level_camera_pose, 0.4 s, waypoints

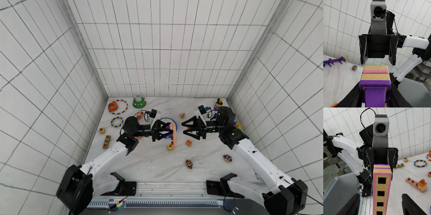R 114 542 332, -100 8 -1, 2 33 94, 56. L 45 554 332, 100 -7 2, -1 -33 -94, 31. Camera 893, 0 76 65, 100 0 0
R529636333400508499502533594056 L511638333600493502499467406031

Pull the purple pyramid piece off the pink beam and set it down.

R518637334400508499502536593056 L511639333600493502499467406000
